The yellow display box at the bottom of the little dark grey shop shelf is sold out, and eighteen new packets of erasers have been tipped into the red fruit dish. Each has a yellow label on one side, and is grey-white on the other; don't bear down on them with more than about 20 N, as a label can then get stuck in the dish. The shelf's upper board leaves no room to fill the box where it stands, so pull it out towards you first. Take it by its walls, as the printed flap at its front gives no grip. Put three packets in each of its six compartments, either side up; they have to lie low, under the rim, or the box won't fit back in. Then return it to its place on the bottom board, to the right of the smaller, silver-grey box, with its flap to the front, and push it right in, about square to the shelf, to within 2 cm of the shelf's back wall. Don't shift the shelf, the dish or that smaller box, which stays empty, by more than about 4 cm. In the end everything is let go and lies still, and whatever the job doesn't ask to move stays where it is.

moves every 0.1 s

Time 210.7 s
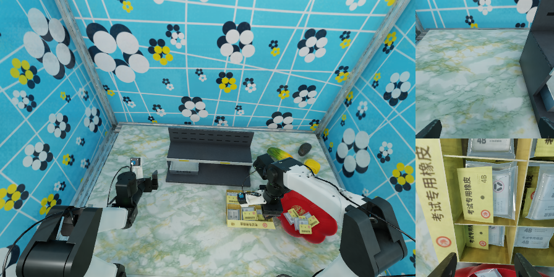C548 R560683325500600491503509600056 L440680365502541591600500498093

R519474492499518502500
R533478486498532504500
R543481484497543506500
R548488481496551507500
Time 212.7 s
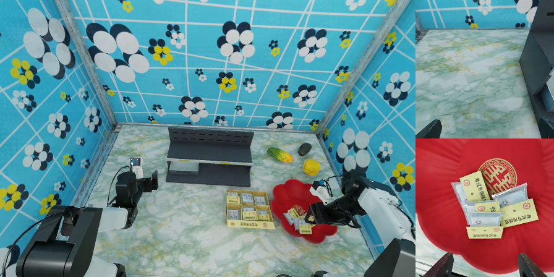C548 R601679314478597506597522506062 L440680365502541591600500498093

R499499500
hold
hold
hold
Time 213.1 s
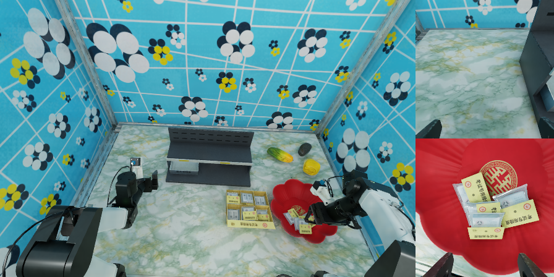C548 R601679314477597508597523506062 L440680365502541591600500498093

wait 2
R498508501501500500508
R496515502502500499507
R495521504503500499500
R495522507504500499500
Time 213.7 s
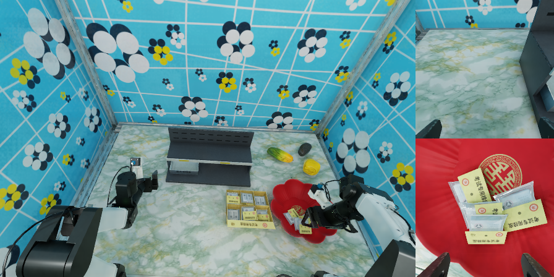C548 R600684313477597508597523505069 L440680365502541591600500498093

R495521510504500498500
R496521511504500499500
R497518511503501499500
R497518509
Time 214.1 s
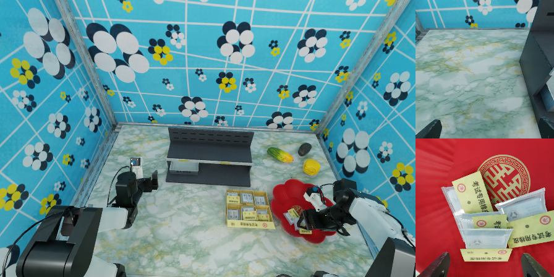C548 R598690314477597510597522506069 L440680365502541591600500498093

R497512507
R498508505
R499504503
R499503501
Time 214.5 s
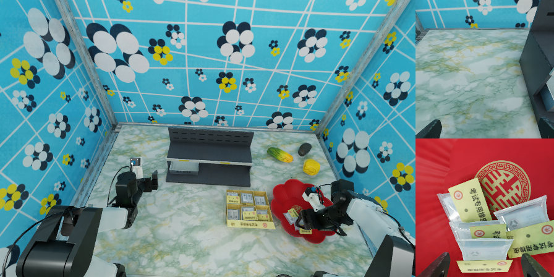C548 R598691315478597512597522506069 L440680365502541591600500498093

R498503500499500500495
R498503500499500500495
R498503500499500500494
R498502501499500500494
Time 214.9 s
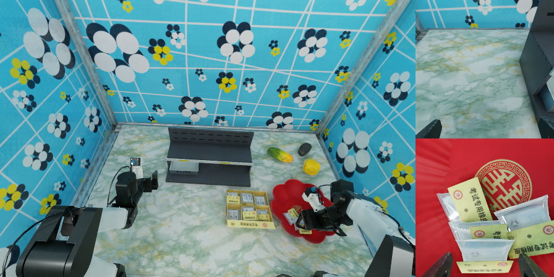C548 R598692315478597512597522506063 L440680365502541591600500498093

R499502500499500500494
R499502500499500500494
R500502500499500500494
R500501500499500500494
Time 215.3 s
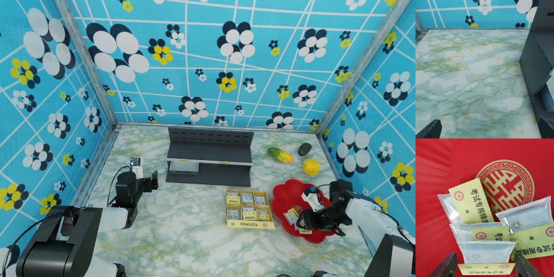C548 R598692315478597511597522506054 L440680365502541591600500498093

R500501500499500500494
R501500500500500500494
R501500500500499500494
R501499500500499500494
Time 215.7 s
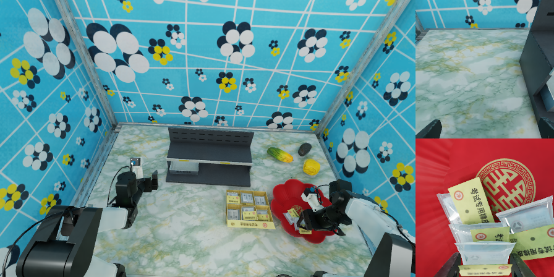C548 R597692315477597511597522505047 L440680365502541591600500498093

R501499500500500500494
R501499500500500500494
R501499501500500500495
R501499501500500500507
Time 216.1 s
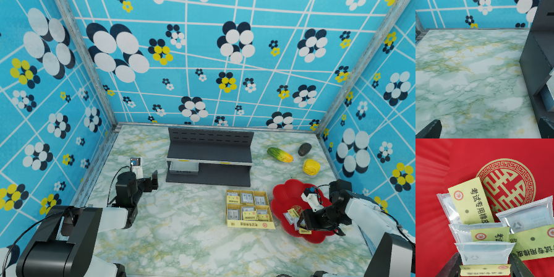C548 R597692315477597511597522505046 L440680365502541591600500498093

hold
R501499502
R501499502
R501499502
hold
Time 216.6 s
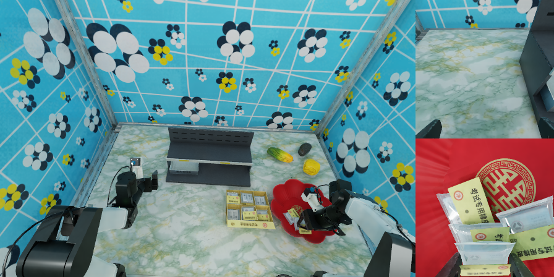C548 R597692315477597510597522505046 L440680365502541591600500498093

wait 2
R501491500501498499500
R502482500501497499500
R500470501500488496500
R496462500499479494500
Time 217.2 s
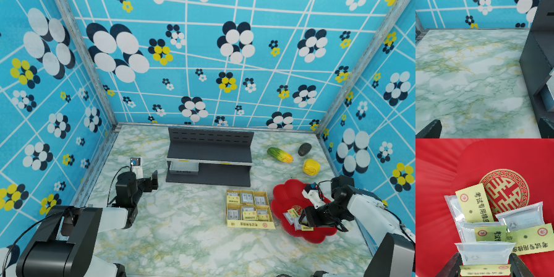C548 R598687317478597511597521512046 L440680365502541591600500498093

R486465502498469490500
R475472502497462488500
R464485505495456486500
R461495510493453484500
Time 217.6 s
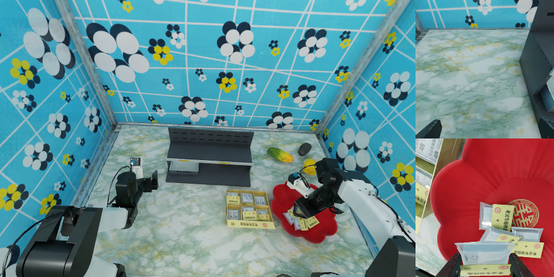C548 R588678323485599504586511551046 L440680365502541591600500498093

R459502515494452482500
R460503519496451481500
R462501520497452482500
R464500522498452482500
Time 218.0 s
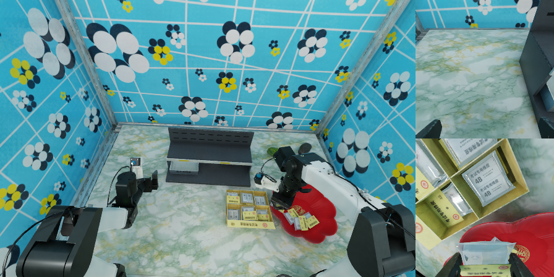C548 R571679332500600497549503587046 L440680365502541591600500498093

R471501519498458483500
R476502515498463484500
R485505510498472486500
R490507507498478488500
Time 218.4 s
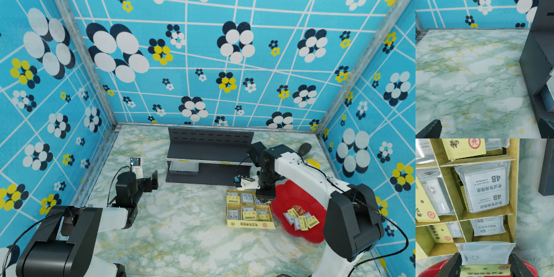C548 R559681339512599499514500599046 L440680365502541591600500498093

R496510503498486491500
R499511502499491493500
R502507501500495494500
R503503501501497496500
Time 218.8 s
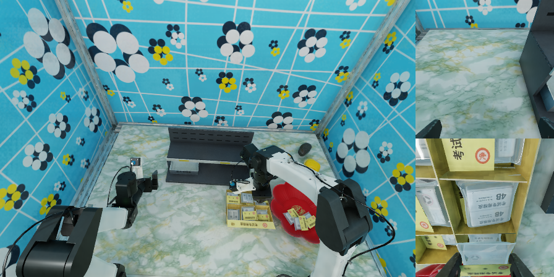C548 R558684340515599498505501600046 L440680365502541591600500498093

R504501500501498496500
R504500499500498496500
R504500498500499496500
R504500498500499496500
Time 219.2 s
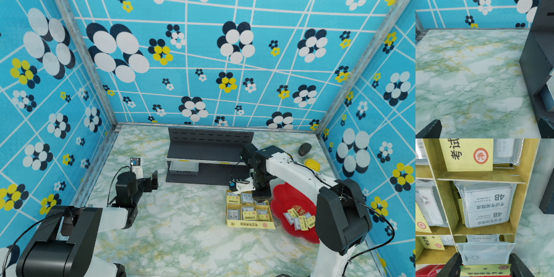C548 R558684340516599499504500600046 L440680365502541591600500498093

R504500498500499497500
R503501498
R503501497
R502501497
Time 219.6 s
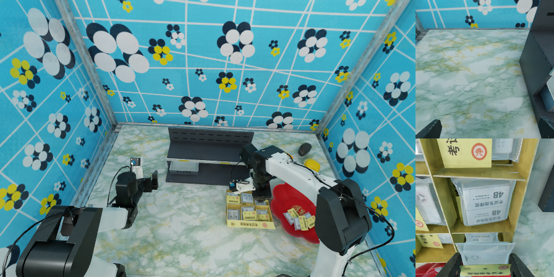C548 R558684340518598500503499600046 L440680365502541591600500498093

R502501497
R501501497
R501501497
R501501497
R501501498
R501501498
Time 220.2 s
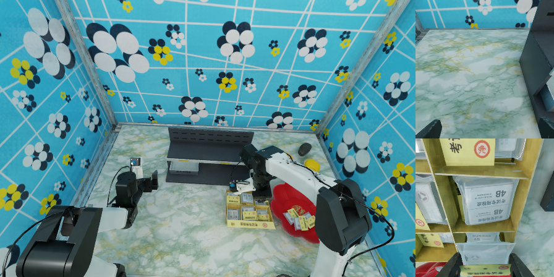C548 R559684340519598499503500600046 L440680365502541591600500498093

hold
hold
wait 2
R500502500
R500505499
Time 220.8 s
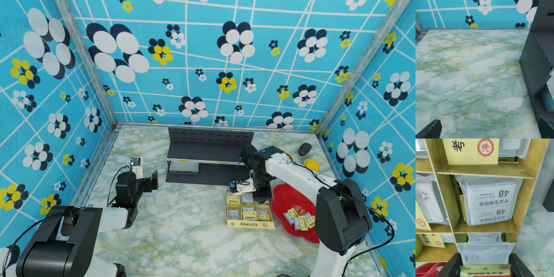C548 R559685339519598498503501600046 L440680365502541591600500498093

R500504500
R499502502
R497500504502500501514
R497500504502500501511
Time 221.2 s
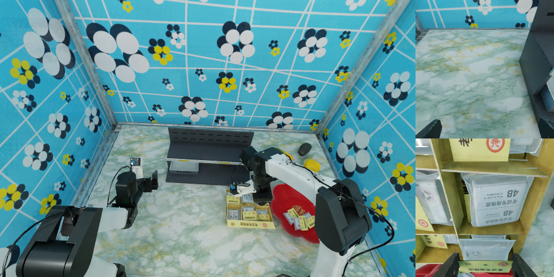C548 R559686338520598497503502600054 L440680365502541591600500498093

R497500504502500501506
R497500504
R498500503
R499500502
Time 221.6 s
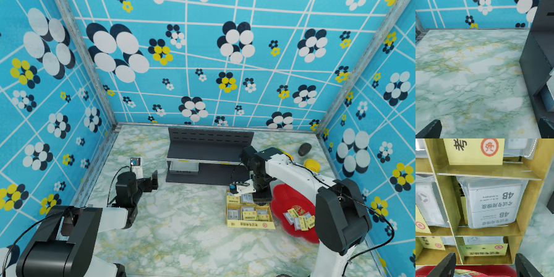C548 R559686339519598498503501600057 L440680365502541591600500498093

hold
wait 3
R500492500
R500484500500501500500
R506478498501509500500
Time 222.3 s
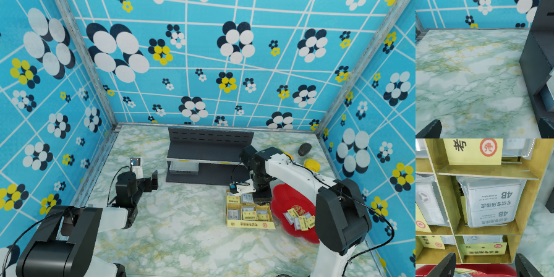C548 R559685339519598499503501600057 L440680365502541591600500498093

R511473497502517500500
R521477492504531500500
R528479490506543501500
R534482489508552501500
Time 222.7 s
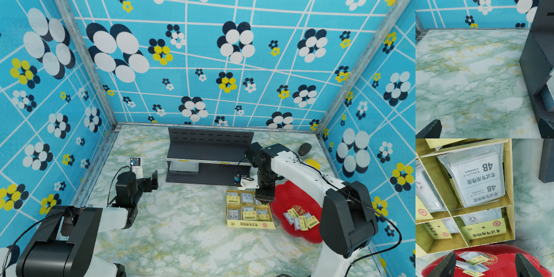C548 R564680338519598497529497596057 L440680365502541591600500498093

R536488485507557501500
R534493483507558500500
R533495484507559501500
R532495485508560501500
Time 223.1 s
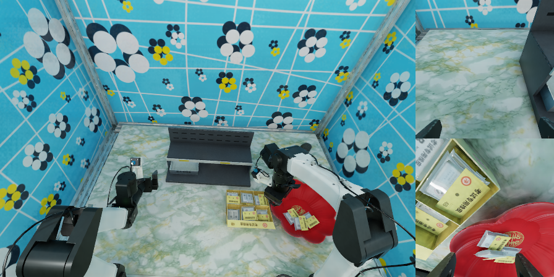C548 R575679334518598493575491566057 L440680365502541591600500498093

R532494486509561501500
R531495487510561501505
R531497488510561502505
R530498490511560502500
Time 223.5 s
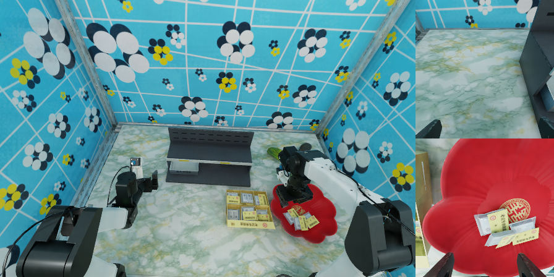C548 R586679328515598490598487513061 L440680365502541591600500498093

R530499492511560501500
R528500493511560501500
R528501493511560501500
R528502493511559501500
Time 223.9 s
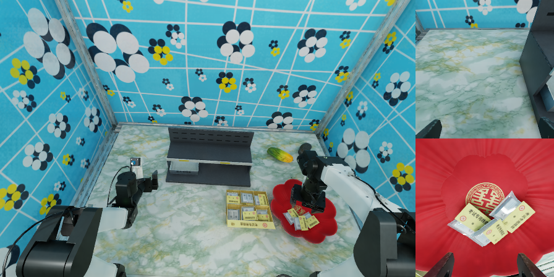C548 R596680324511599490589486456061 L440680365502541591600500498093

R527502494511557501500
R523503496510550501500
R520504498510543500500
R513506500508531500500
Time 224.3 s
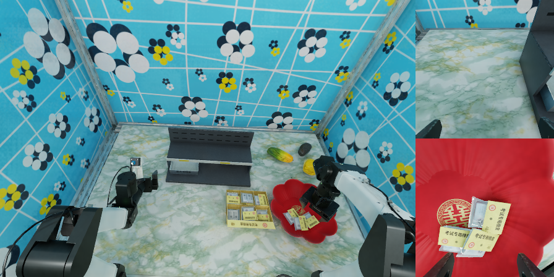C548 R604682321508599492559489420061 L440680365502541591600500498093

R509507502507522500500
R505504504506514501500
R503501504505509501500
R502498504505506501500
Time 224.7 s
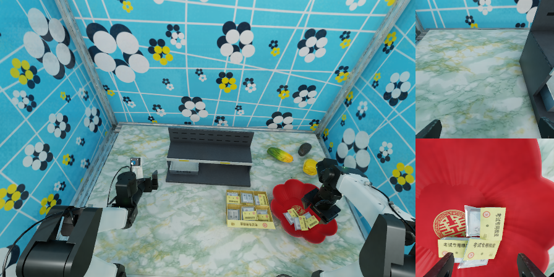C548 R605684321507600494549491413061 L440680365502541591600500498093

R501498503504504501500
R501498502503504501500
R501497502503504501500
R501497502503503500500
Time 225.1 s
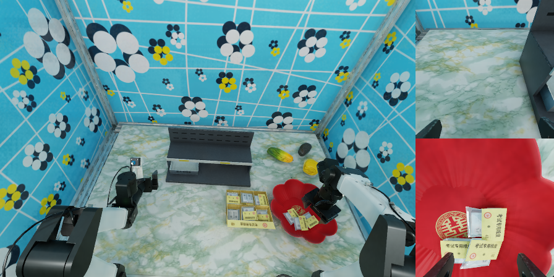C548 R605684322506600495546493412061 L440680365502541591600500498093

R501498501
hold
hold
hold
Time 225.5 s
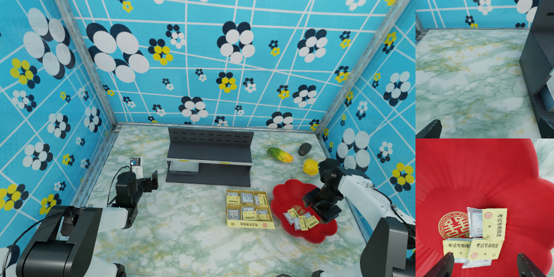C548 R606684322507600497545494411061 L440680365502541591600500498093

hold
R500506500502500496500
R501511499504500492500
R502515499505500490500
R504515504506499489500
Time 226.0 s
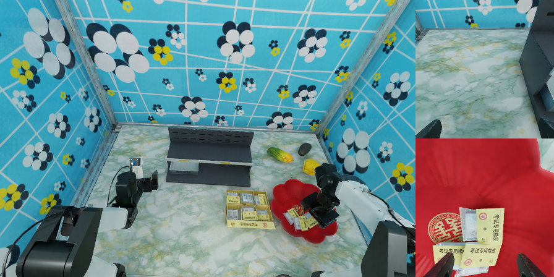C548 R605688319510599498544494411061 L440680365502541591600500498093

R507514508506500491500
R508514509505500492500
R508514509504500494500
R508515507502499495500
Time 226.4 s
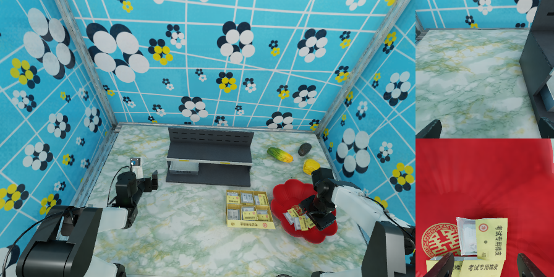C548 R606692320514599502543495410061 L440680365502541591600500498093

R507516506501499496500
R507517504500499496500
R506512503499499496500
R506507502499498496500
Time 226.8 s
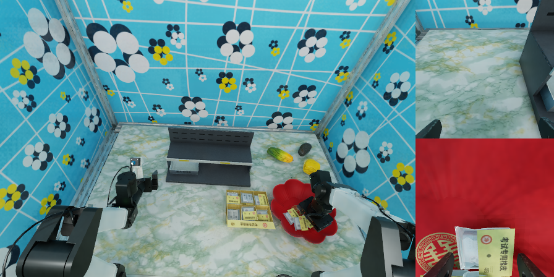C548 R606696321515599503543496410061 L440680365502541591600500498093

R505504501499498497500
R504504499499498497500
R504503498498499497495
R504503498498499497495
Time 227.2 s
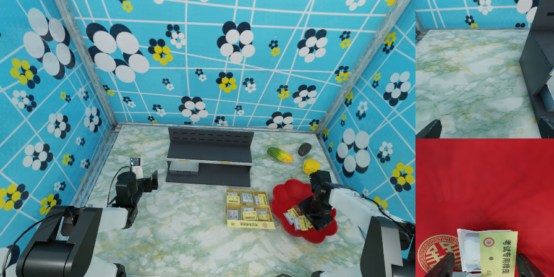C548 R606696321515599504543497410059 L440680365502541591600500498093

R504503498498499497494
R504503498498498497494
R504502498498498497494
R504502499498499497494
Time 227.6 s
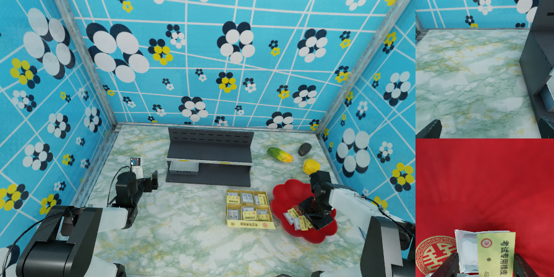C548 R607696321516599503543496410051 L440680365502541591600500498093

R503502500498499498494
R502501500499499499494
R501500501500499499494
R500500501500499500494
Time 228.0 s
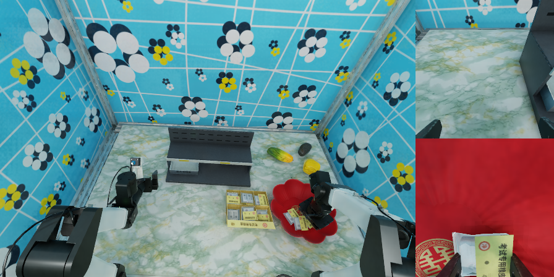C548 R607697320517599502544494410044 L440680365502541591600500498093

R500500501500499500494
R501500500500500500494
R500500501500500500495
R500500501500500500507
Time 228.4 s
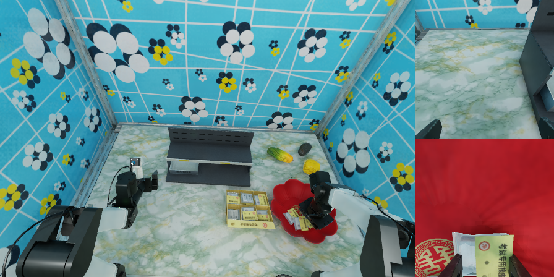C548 R607697321517598502544494411042 L440680365502541591600500498093

hold
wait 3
R499492500500498500500
R497484500500496500500
R495473501500484500500
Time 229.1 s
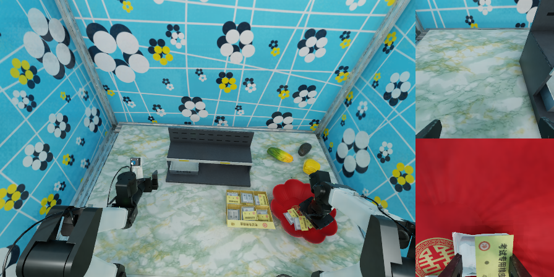C548 R607696320517599502546493412042 L440680365502541591600500498093

R494463502501473501500
R491457502501461501500
R487457501500452502500
R480464500499447503500
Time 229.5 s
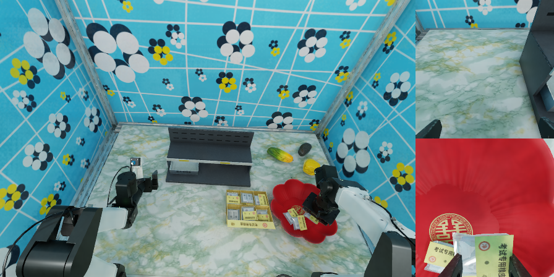C548 R607686321517598507573492432042 L440680365502541591600500498093

R473471499498443505500
R465478499498442505500
R460482501499441506500
R456486502500441506500
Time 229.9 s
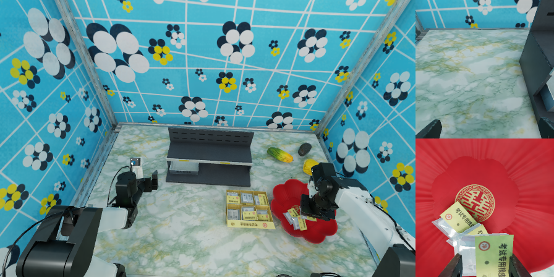C548 R599681321510599509598492482042 L440680365502541591600500498093

R455488502500441506500
R454489503501440506500
R454490503501439507500
R454490503501438508500
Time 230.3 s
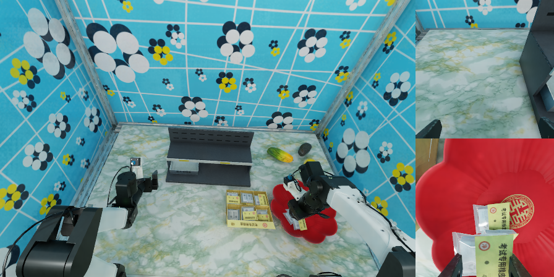C548 R587681322502599510592494539042 L440680365502541591600500498093

R454492502500438508500
R453493501499438507500
R452494500499439507500
R454495499499443507500
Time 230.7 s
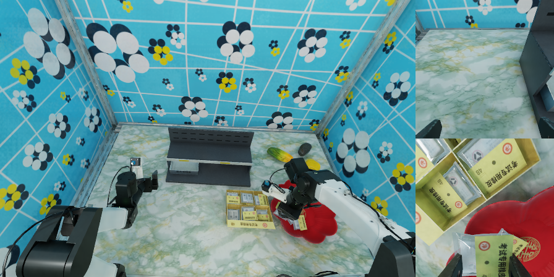C548 R575681324494600507553497585042 L440680365502541591600500498093

R456496498498448508500
R461499497498457507500
R465502496498465507500
R473504495499476507500
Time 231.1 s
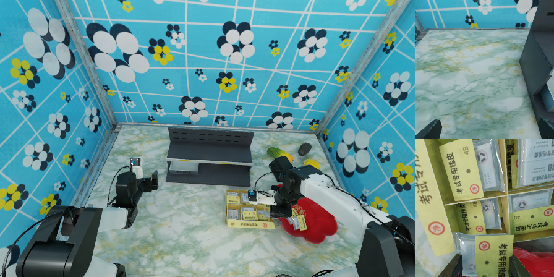C548 R566683324491600500514501599042 L440680365502541591600500498093

R478505497499485507500
R483501499500492507500
R486500497499495506500
R489497496499497506500
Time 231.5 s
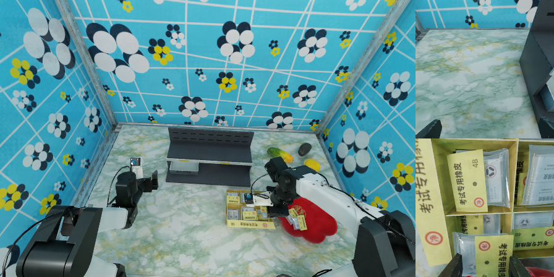C548 R564685325491600501505500600042 L440680365502541591600500498093

R490497494499498506500
R490497494498498506500
R490497494498498505500
R492497494498499505500
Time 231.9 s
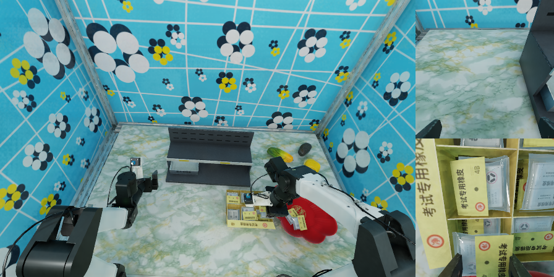C548 R562685325488599500504500600042 L440680365502541591600500498093

R494497495499499503500
R498497496
R500498497
R501498497
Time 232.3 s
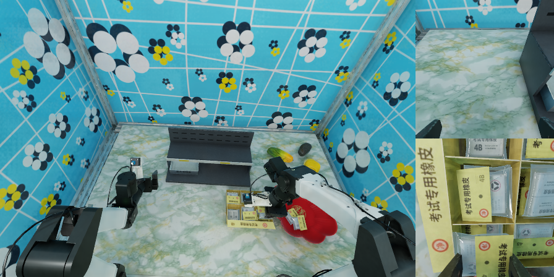C548 R561685325486599499503501600042 L440680365502541591600500498093

R501498498
R501499498
R501500498
hold
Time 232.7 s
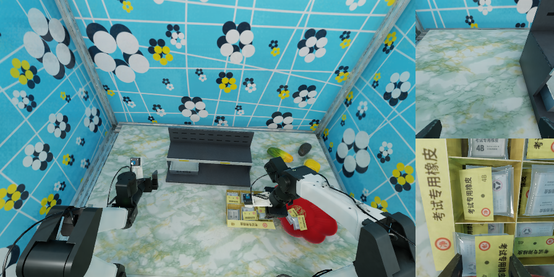C548 R561684324485599499503501600042 L440680365502541591600500498093

hold
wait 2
R500503501
R500506501500501500500
R500506501
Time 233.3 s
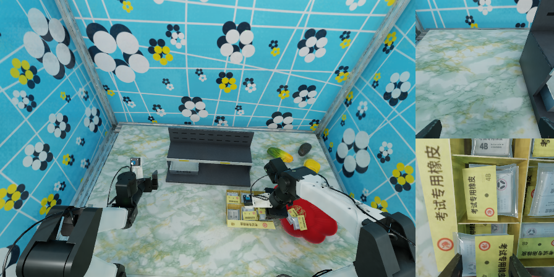C548 R561685323486599498503502600042 L440680365502541591600500498093

R499504503
R499502504501501500514
R499501505501501500511
R499501504501501500506
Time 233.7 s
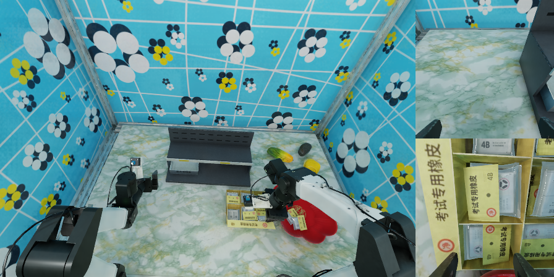C548 R561685323486599498503502600054 L440680365502541591600500498093

R499501504
R499501504
R499501503
R500501502
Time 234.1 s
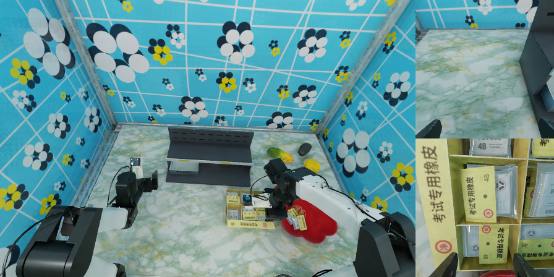C548 R561685324485599499504501600054 L440680365502541591600500498093

R500501502
hold
hold
hold
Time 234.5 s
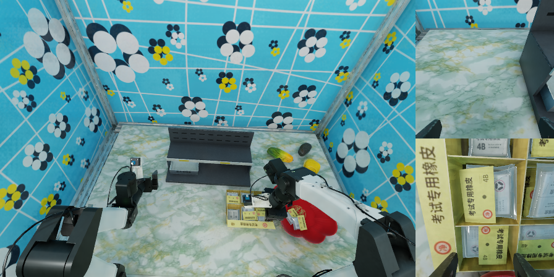C548 R561686324486599499504502600054 L440680365502541591600500498093

hold
hold
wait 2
R500491501
R501483501
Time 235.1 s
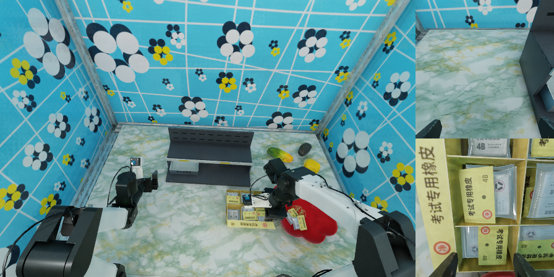C548 R561685324486599499504501600054 L440680365502541591600500498093

R507477499500507501500
R515475495499513501500
R528480489498526503500
R538483488498537504500
